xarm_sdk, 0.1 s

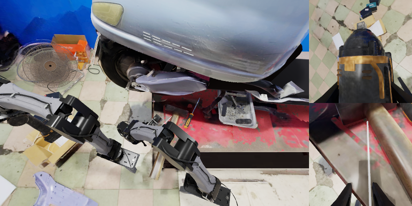R 199 97 13, 65 -30 -70, -42 -91 0, 35. L -20 631 261, -2 53 -85, 79 -51 -34, 65. Camera -83 -2 812, 48 17 -86, 34 -94 0
right.set_servo_cartesian([199.0, 97.3, 13.2, -179.7, -45.4, -24.8])
right.set_gripper_position(320)
left.set_servo_cartesian([-20.4, 630.6, 261.5, -158.3, -24.2, 47.9])
left.set_gripper_position(600)

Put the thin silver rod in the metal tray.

right.set_servo_cartesian([202.0, 85.9, 7.9, -181.2, -47.8, -24.8])
right.set_gripper_position(313)
left.set_servo_cartesian([-20.5, 638.0, 265.3, -156.7, -25.6, 47.2])
left.set_gripper_position(223)
